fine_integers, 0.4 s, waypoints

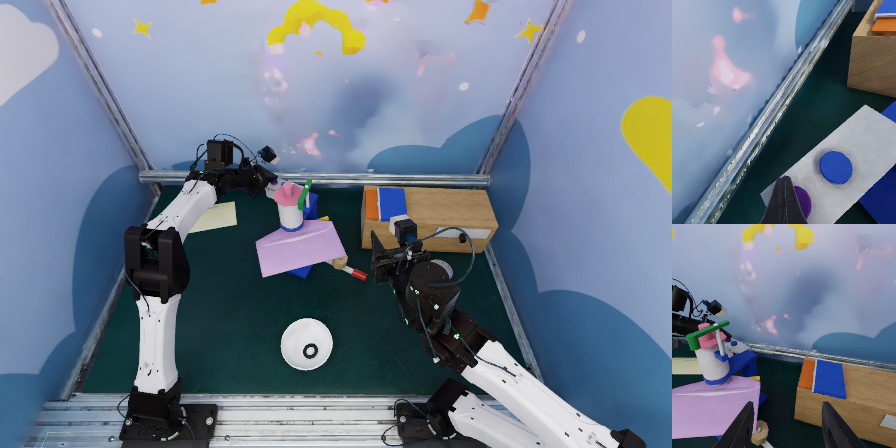R 279 -163 348, 97 22 -4, 23 -97 2, 49. L 604 121 203, 58 -66 -47, -81 -50 -29, 0. Camera -131 -47 880, 63 -2 -77, -1 -100 2
27934,-16349,34794,-21579,-2710,-20688,4903,60417,12082,20294,20648,-13952,14378,0

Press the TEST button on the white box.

27873,-16398,34399,-21630,-3015,-20287,5018,59751,12447,18514,21093,-13812,13783,0
